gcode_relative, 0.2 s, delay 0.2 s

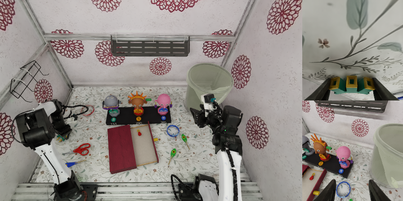R 298 -285 309, 87 36 -32, 39 -92 1, 52. L 311 481 15, -23 13 -97, -51 -86 1, 65. Camera -134 -58 887, 64 -1 -77, -1 -100 1

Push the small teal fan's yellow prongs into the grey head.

T1 G91 G1 X0.0 Y0.0 Z0.0 A0.0 B0.0 C0.0 S51.8
T2 G91 G1 X-2.2 Y-3.2 Z25.1 A-0.6 B0.2 C0.2 S54.5
